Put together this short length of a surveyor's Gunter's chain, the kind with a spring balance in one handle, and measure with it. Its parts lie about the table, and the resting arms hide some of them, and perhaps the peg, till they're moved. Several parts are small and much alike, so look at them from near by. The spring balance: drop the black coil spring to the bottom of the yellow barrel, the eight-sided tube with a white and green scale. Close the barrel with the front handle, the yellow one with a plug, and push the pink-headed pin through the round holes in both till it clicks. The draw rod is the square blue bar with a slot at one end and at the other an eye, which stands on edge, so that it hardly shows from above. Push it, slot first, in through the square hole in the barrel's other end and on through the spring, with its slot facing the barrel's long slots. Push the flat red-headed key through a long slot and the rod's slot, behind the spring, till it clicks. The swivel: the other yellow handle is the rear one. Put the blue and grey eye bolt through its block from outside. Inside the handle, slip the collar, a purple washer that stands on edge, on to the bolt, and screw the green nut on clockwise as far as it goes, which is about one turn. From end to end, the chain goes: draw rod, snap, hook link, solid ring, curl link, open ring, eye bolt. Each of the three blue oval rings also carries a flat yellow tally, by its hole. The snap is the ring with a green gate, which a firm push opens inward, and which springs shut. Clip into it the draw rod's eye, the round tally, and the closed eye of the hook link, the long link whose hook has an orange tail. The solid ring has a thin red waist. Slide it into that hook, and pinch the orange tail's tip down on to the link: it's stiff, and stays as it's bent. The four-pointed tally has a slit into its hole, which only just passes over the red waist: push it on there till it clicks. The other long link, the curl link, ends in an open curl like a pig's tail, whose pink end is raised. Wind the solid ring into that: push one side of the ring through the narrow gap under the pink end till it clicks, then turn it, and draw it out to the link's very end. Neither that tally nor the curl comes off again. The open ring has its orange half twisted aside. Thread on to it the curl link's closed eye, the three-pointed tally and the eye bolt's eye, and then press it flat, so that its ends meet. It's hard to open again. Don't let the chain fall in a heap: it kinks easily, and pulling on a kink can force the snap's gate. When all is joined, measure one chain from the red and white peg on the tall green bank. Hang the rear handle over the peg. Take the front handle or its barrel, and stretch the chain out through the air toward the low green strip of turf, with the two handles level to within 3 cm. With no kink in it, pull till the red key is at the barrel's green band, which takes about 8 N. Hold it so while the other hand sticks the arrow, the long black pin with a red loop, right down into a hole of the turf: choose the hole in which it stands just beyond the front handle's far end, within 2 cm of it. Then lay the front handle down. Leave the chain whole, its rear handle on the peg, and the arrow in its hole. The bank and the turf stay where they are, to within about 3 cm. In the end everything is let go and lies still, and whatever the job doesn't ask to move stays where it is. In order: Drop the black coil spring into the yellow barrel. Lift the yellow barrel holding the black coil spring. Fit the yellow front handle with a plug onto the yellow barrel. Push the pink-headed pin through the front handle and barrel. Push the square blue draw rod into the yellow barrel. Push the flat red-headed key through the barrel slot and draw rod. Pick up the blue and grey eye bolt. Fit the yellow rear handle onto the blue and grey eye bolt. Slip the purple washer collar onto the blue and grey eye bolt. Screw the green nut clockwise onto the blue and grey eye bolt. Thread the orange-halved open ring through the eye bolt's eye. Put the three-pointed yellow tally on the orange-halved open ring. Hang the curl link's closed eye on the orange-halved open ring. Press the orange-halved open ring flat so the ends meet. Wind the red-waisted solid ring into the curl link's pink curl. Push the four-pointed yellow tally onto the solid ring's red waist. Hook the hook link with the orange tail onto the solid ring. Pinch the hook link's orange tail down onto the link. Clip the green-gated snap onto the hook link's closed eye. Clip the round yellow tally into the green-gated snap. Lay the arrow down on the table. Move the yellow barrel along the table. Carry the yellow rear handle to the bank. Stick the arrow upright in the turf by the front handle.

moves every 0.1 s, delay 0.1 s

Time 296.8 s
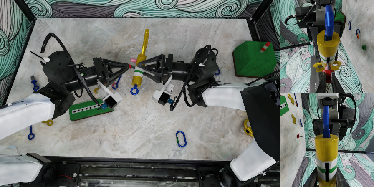C565 R497622330400495509503401488028 L489621330593509535486598513009

R499499503 L505505495
R499499503 L505505495
R499499503 L504505495
R499499503 L504505495
R499499503 L504505495
R499499503 L504505495
R499499503 L505505495
R500499503 L504504496
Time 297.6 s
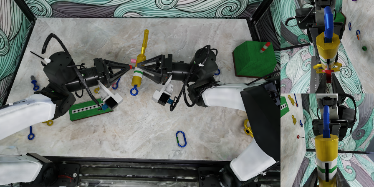C565 R497622330400496508503401489028 L489621330594509534486598513009

R501497504 L503503497
R501497503 L503502497
R501497503 L503502497
R501497503 L503502497
R501497503 L503502497
R501497503 L503502497
R501497503 L503502497
R501497503 L503502497
R501496503 L503502497
R501496503 L503502497
R501497503 L503501496499501499491
R500496503 L502501496499500497491
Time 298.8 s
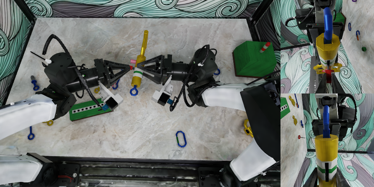C565 R497622330400496509503401490028 L489622330594509534487598512009

R500496503 L502501495499499495491
R501496503 L501501495499499494491
R501496504 L501499496499499493491
R501495504502502501490 L501498496499499493491
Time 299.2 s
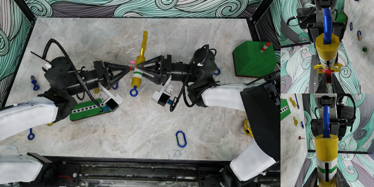C565 R496623329400497508503400490028 L489622329593504536492599511009

R502495504502502501490 L501498497499500495491
R502495504502502501490 L501498497500500497491
R502495505502502501490 L502498498
R502495505502502501490 L502497498
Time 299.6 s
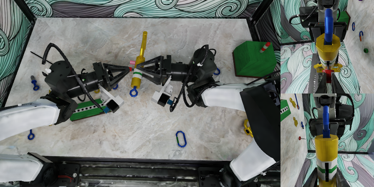C565 R496623329400497507503401490028 L489623329593502537494599510009

R502495505502502501490 L502497498
R502495505502502501490 L502497498
R502495505502502501490 L502497498
R502495505502502501490 L502498498
R502496505502502501490 L502498498
R502497504502502501490 L502499497
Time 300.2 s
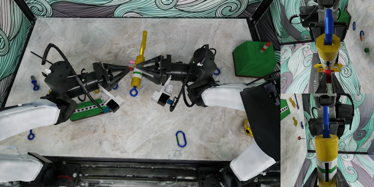C565 R496622329400496507503401490028 L489622329593501538495599511009

R502497503 L502500497
R502498503 L502500497
R502498503 L502500497
R502498503 L502501497
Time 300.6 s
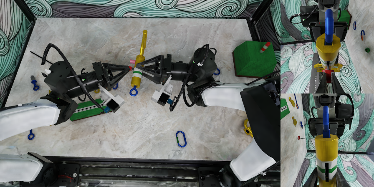C565 R496622329400496507503401489028 L489622330592500538495599511009

R502499503 L502501497
R502499503 L502501497
R502499503 L502501497
R502499503 L502501497
R502499503 L502501497
R502499503 L501501497
R502499503 L501501497
R501499503 L501501497
R501499503 L501502497
R501500503 L501502497
R501499503 L503502495
R500499503 L504502493499503500491
R500499503 L506503491499504500491
R499498503 L507503489498505501491
R499498503 L508503487498506501491
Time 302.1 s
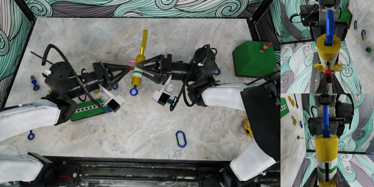C565 R496622330400496508503401488028 L489622330592500539495599511009

R498498503 L510503485498507501491
R498498503 L511504483498508501491
R497497503 L512504481498509501491
R497497502 L512504481498509501491
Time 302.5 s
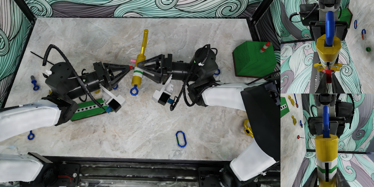C565 R497622330400496508503401488028 L490622330592500540495599511009

R497497502 L511504481498509501491
R496497502 L511504481498510501491
R496497502 L511504480498510501491
R496497502 L511504481498510501491
